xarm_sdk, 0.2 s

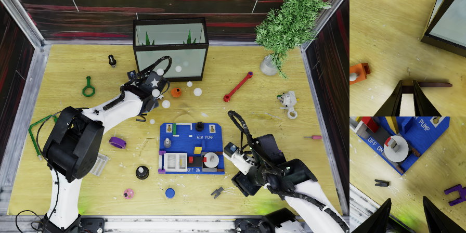R 160 -225 76, 19 19 -96, 70 -71 -1, 64. L 445 114 22, 47 20 -86, 40 -92 1, 19. Camera 4 -5 857, 42 -1 -91, 0 -100 1
right.set_servo_cartesian([159.7, -225.3, 76.1, -179.6, -15.6, 44.7])
right.set_gripper_position(598)
left.set_servo_cartesian([444.9, 114.3, 22.0, 179.5, -30.8, 23.7])
left.set_gripper_position(179)

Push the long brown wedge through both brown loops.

right.set_servo_cartesian([159.7, -225.3, 76.1, -179.6, -15.7, 44.6])
right.set_gripper_position(597)
left.set_servo_cartesian([439.2, 91.6, 55.8, 180.4, -28.7, 13.4])
left.set_gripper_position(49)
